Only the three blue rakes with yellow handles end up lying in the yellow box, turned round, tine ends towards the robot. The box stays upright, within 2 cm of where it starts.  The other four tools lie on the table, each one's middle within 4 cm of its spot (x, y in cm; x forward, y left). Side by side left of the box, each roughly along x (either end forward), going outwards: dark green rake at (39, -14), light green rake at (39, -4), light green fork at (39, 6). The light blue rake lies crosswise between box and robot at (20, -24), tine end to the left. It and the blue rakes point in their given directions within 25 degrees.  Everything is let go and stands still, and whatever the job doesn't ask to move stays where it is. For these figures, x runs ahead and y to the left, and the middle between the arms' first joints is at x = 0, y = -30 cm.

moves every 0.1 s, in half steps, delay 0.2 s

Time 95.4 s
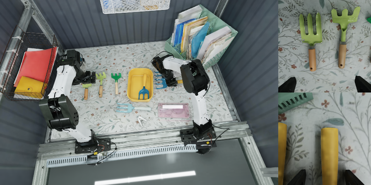C563 R560729389552585508511502401058 L418698370498597523600500510090

R501498492494498499500
R501498492494498499500
R501498492494498499460
R501498492494498499460
R501498494494500499461
R500498496496500502480
R500500498498500502482
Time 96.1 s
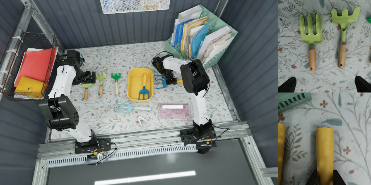C563 R560728388552585506512500401019 L418698370498597523600500510090

R500500500500500500482
R500500500500500500482
R500482500
R500464500
R500420502500494500490
R500378504502488502490
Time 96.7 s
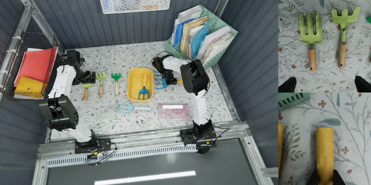C563 R560728387552585505512498401019 L418698370498597523600500510090

R494348501504484502490
R492332499504480502490
R460368495504458500490
R431412490502436498490
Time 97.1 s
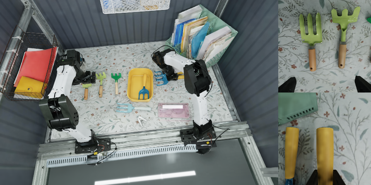C563 R558711390550586509517500401019 L418698370498597523600500510090

R397454489502416498490
R378472499508408501490
R370478513514406503490
R363476524517406508490
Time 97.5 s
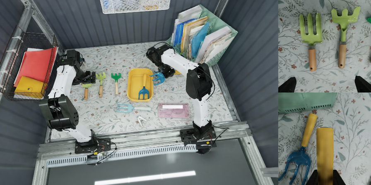C563 R544703386543587523551497414019 L418698370498597523600500510090

R357472530519404510490
R353470531521404514490
R347470527519402516490
R339468524519402518490
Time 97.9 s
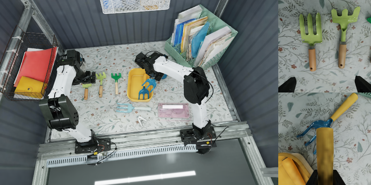C563 R521705387523588542588499453019 L418698370498597523600500510090

R347472523518410520490
R358480522516420519490
R386498522515446515490
R408514520513468513490
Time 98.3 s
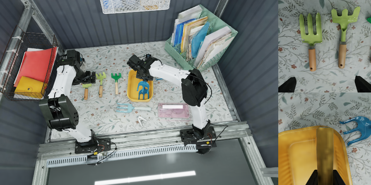C563 R504705387502588548599504489019 L418698370498597523600500510090

R432510518511484513490
R448492518511490515490
R458472520513494517490
R462468521513496517490
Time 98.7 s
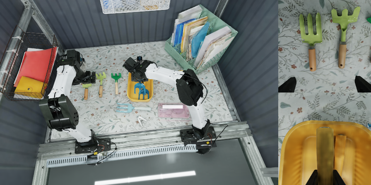C563 R498711387497588547600503502019 L418698370498597523600500510090

R466468519513498515490
R466468519513498515490
R466470519513498515490
R468470517513498515490
R468470517513498515490
R468470517513498515490
R468470517513500515490
R468472517511500515490
R473472516511500513490
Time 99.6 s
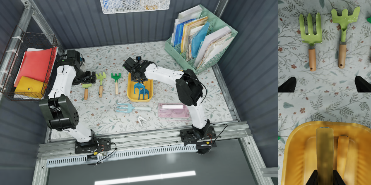C563 R496710388495588548600504503019 L418698370498597523600500510090

R475474514511500513490
R475476514509500513490
R477478512509500511490
R477478512509500511490
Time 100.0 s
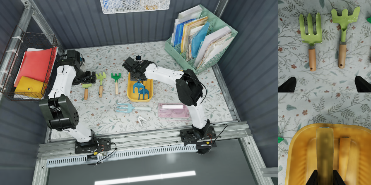C563 R496710388494587549600505503019 L418698370498597523600500510090

R477478512509500511490
R477478512509500511490
R477478512509500511490
R477478512509500511490
R481480512507500511490
R487484509505500508490
R494490505504500504490
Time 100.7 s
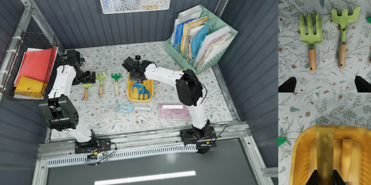C563 R494708389491586550600508504019 L418698370498597523600500510090

R498492504
R498492504
R500492502
R496508496504502502490
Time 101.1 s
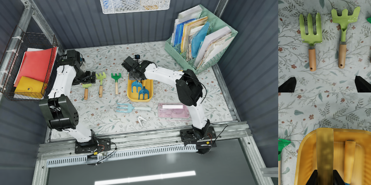C563 R493708389490585551600509504019 L418698370498597523600500510090

R495526488
R497554488
R505576490
R506580501504506500490
R505580508504506500490
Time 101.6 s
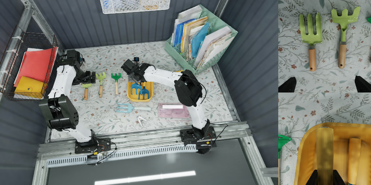C563 R492713387489585551599509506019 L418698370498597523600500510090

R503570508504506500490
R503556506
R505538506
R508528505
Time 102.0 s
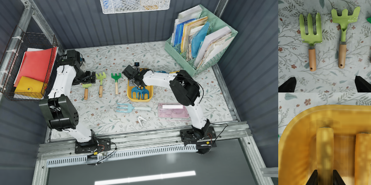C563 R492724387489585552599510505019 L418698370498597523600500510090

R510522503502504498514
R512520501500504498511
R512520501500504496509
R514522497498504496500
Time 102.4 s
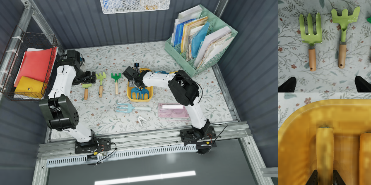C563 R491724388487584553599512505030 L418698370498597523600500510090

R516522497498504496500
R516524495498504496500
R518506496498504496500
R520490496499504494500
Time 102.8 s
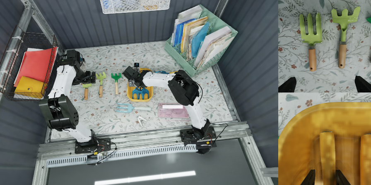C563 R490724388487583554599512505030 L418698370498597523600500510090

R523440486497504494500
R526390478498504496500
R540360481500512498500
R556354485500520500500
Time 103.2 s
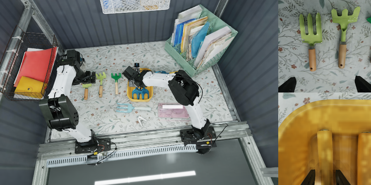C563 R492721387490585552599509505030 L418698370498597523600500510090

R598402504496548496507
R637458520489572489507
R668498533485592485510
R683510540485600485506
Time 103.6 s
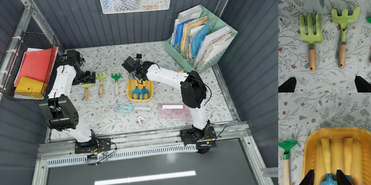C563 R497700388493583555599514491036 L418698370498597523600500510090

R679518538485602485508
R676526531483602483506
R672522527483602483509
R673518523483600483506
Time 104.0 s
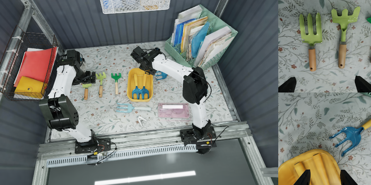C563 R521699399521586547582511444047 L418698370498597523600500510090

R663526514483598483508
R652536505481596484505
R617568490481574484500
R590594476481554486500
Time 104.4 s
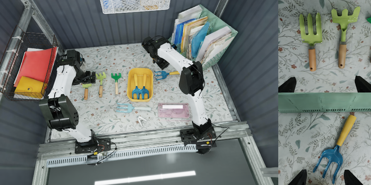C563 R543701409540587529545509411057 L418698370498597523600500510090

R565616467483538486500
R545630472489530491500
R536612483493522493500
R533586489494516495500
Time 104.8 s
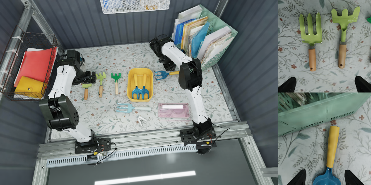C563 R554715407549586514524502403057 L418698370498597523600500510090

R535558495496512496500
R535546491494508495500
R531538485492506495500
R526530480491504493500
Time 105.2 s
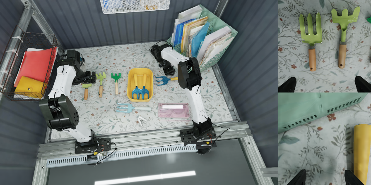C563 R556725409549586513519504402057 L418698370498597523600500510090

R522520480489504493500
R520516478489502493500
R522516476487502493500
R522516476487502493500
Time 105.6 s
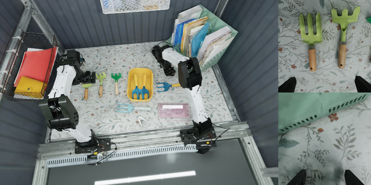C563 R557727409548587513518505402057 L418698370498597523600500510090

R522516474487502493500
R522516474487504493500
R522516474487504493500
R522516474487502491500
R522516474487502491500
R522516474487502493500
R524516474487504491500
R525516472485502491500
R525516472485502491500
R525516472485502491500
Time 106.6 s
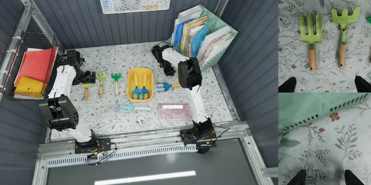C563 R557727410548587514518506402057 L418698370498597523600500510090

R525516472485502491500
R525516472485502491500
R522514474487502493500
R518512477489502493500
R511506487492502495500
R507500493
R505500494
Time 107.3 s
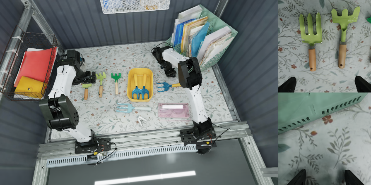C563 R559729407550586509517500401057 L418698370498597523600500510090

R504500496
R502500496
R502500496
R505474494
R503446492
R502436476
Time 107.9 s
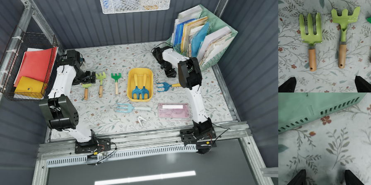C563 R559729406551586508517499401057 L418698370498597523600500510090

R501432462
R506444430504504500500
R502448410506504503500
R494456403510504503500
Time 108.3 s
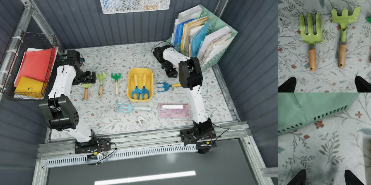C563 R561724401553585504516494401057 L418698370498597523600500510090

R488466411514506505500
R488486435515506507500
R488500457513506509500
R487514483513506509500
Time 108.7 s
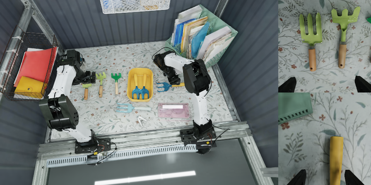C563 R563721383555583503516493402057 L418698370498597523600500510090

R484522497513506509500
R484526503511504509500
R484532505511502509500
R484524505507502509500
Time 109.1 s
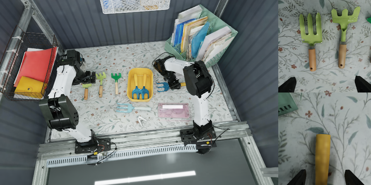C563 R563725380555584504514495401057 L418698370498597523600500510090

R486514503505502506500
R486506503503502506500
R486504499503502506500
R488502499
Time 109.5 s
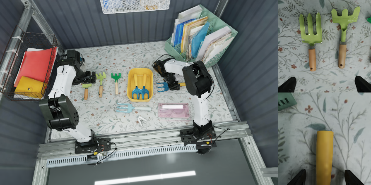C563 R563728381554584506514498401057 L418698370498597523600500510090

R488502497
R488502495
R490502495
R490502495
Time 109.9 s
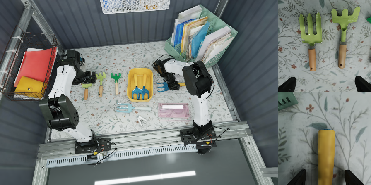C563 R562728382553585507514499401057 L418698370498597523600500510090

R490502495
R490502495
R490502495
R490500495
R492500497
R496498498
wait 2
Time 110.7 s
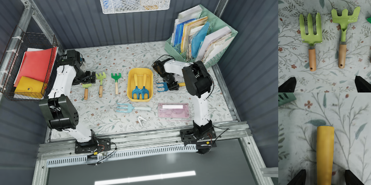C563 R561729381552585506513499401057 L418698370498597523600500510090

hold
hold
hold
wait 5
R498498500498498500460
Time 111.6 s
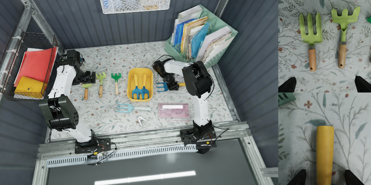C563 R561729381552585507513500401057 L418698370498597523600500510090

R498498500498498500460
R500496500500498500462
R500496500500498500481
R500496500500498500482
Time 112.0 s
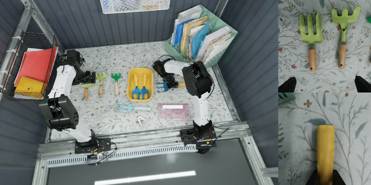C563 R561729381552585507513500401019 L418698370498597523600500510090

R500496502500498498482
R500498502500500498482
R500480502
R500464502
R500422502500494500490
R499380508502488500490
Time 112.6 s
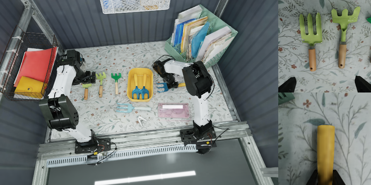C563 R561729380552585505513498401019 L418698370498597523600500510090

R497348510504484500490
R495338506502480496490
R472376500497460494490
R450414498493442489490
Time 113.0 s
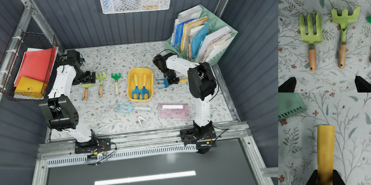C563 R559711383548587511517503402019 L418698370498597523600500510090

R419452503495424488490
R396468515499414490490
R383474528505410494490
R376474541510408497490
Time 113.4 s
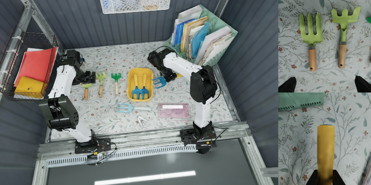C563 R546704380543588521548497413019 L418698370498597523600500510090

R371476547512408499490
R365478551512406499490
R359482550512406501490
R353488549512404501490
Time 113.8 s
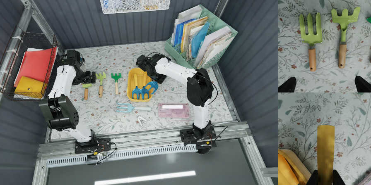C563 R527702381528588537583497444019 L418698370498597523600500510090

R364502544508416501490
R372510541508426503490
R396520537508450503490
R419524533510470505490
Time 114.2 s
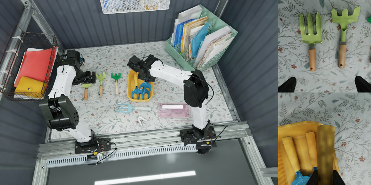C563 R509703383511589545599497483019 L418698370498597523600500510090

R443514529510484505490
R459500529509492507490
R470488527511496507490
R473484528511498509490
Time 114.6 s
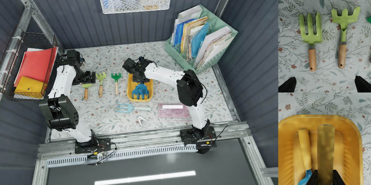C563 R502709384506589545600495496019 L418698370498597523600500510090

R476486526511498507490
R476486526509498507490
R478488524509500507490
R478488524509500507490
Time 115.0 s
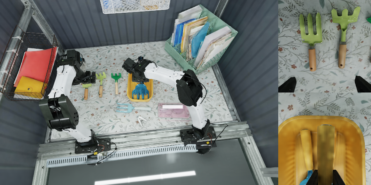C563 R501708385505589546600496496019 L418698370498597523600500510090

R478488524509500507490
R478488524509500507490
R478488524509500507490
R478488524509500507490
R482490521510500505490
R491496515506500503490
R497498510
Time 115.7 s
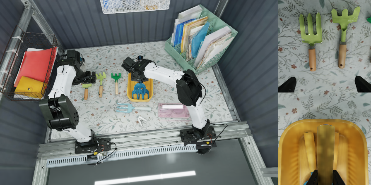C563 R499707386502588548600499496019 L418698370498597523600500510090

R499498508
R499498508
R501498506
R501498506
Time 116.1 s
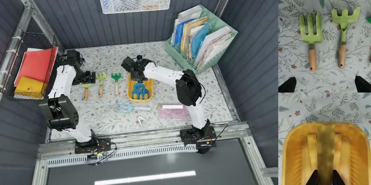C563 R498707387502588548600500496019 L418698370498597523600500510090

R501498506
R501498506
R501498506
R501498506
R501498506
R501498506
R502500504
R504500504
R504500504
R502516502
